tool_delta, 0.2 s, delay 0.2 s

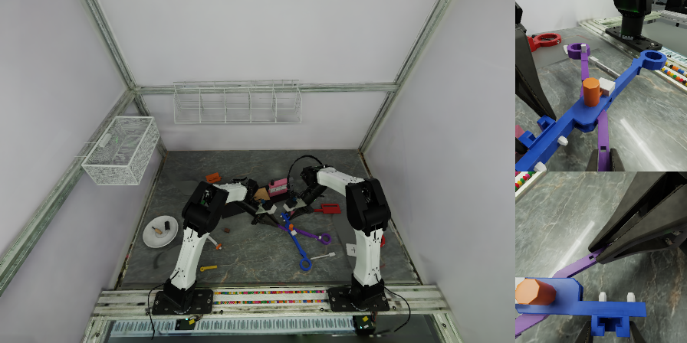R 143 801 421, -61 70 -37, -52 0 85, 26. L 83 806 383, 84 28 -47, -49 0 -87, 9. Camera 871, 1 77 64, 100 -1 0

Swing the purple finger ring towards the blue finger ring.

R502499500500502502488 L501503500499502497491
